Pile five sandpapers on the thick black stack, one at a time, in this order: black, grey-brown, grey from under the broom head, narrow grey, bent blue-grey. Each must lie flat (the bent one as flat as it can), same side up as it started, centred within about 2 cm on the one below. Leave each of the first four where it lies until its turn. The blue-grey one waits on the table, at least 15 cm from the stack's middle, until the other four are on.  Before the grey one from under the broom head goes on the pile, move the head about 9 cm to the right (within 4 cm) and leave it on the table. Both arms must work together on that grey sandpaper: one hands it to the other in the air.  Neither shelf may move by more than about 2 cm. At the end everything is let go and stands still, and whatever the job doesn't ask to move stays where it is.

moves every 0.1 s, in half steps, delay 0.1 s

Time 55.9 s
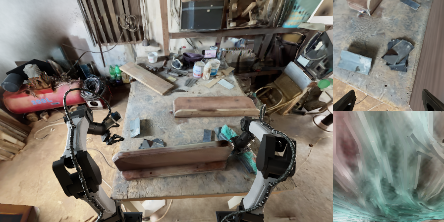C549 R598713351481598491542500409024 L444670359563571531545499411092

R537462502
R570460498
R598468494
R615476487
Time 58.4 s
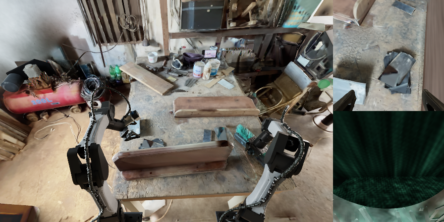C549 R623714351480597490544500410044 L466680369568570522533498405092

R504390499 L640538561510508492500
R479398519505482496540 L646536548510508492500
R458412536510466492540 L649534540509508490500
R431436566518444486531 L650532527508508488500
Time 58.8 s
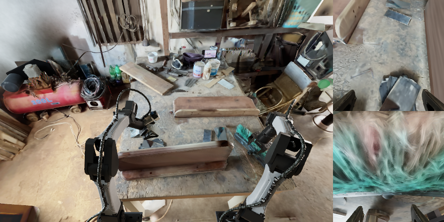C549 R625705355483598493546501411073 L491687374572567516523497403092

R410450593526426483510 L653530517508508486500
R402466612531418479506 L652528505508508486500
R409480624536416477500 L653526496507508484500
R412500627536418477500 L637520489507508484500
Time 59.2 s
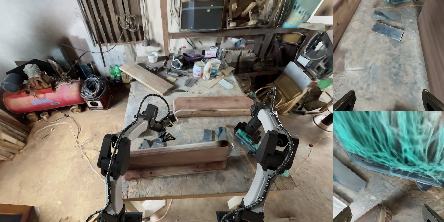C549 R611700368493600500575506434092 L517694372577563509514496401092

R414516626536420477500 L624516488507506484500
R419526618534426478500 L575506500508500488500
R424530612535434480500 L537498513508496493500
R447534596528452485500 L511494522509494494500
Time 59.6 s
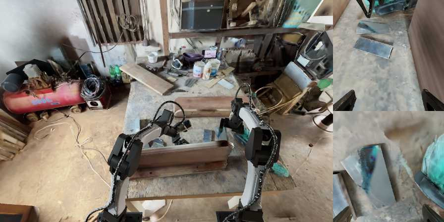C549 R596707384500599513595504470092 L535697366581559503507495400092

R469540581524468490500 L501494525507494497500
R487522555517482493500 L501494523507496497500
R496500538514492497500 L500496522507496497500
R494482524510496498500 L499496520506496498500
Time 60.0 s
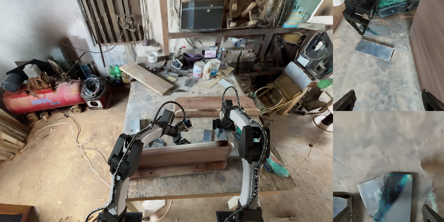C549 R591716393502598520599501487092 L536697367581558504508496400092

R494478517508496499500 L501496513
R492480514506498500500 L502498506
R492480512506498500500 L503498503
R494480511
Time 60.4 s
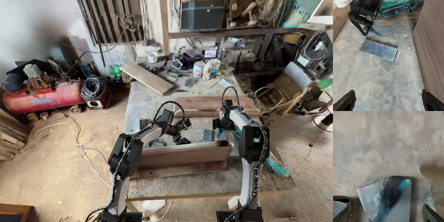C549 R591716394503598522599500487092 L536697369582557507510498401092

R495482510
R497484508
R497488503 L500496500
R497492499
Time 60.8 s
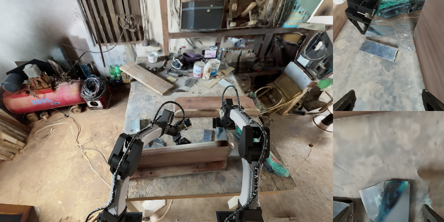C549 R591714395503597524599500487092 L536697369582557507510498401092

R497494499 L502496499
R497494499 L502496499
R497494499
R497494499
R499494498
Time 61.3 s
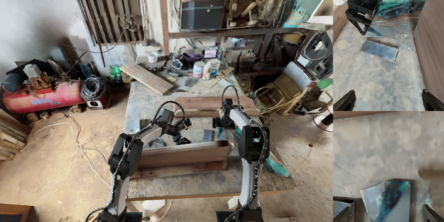C549 R591714395503597524599500488092 L536697369582557507510498401092

R499494498
R499496498
R499496498
R501496497
R501496497
R499496498
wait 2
R501504497
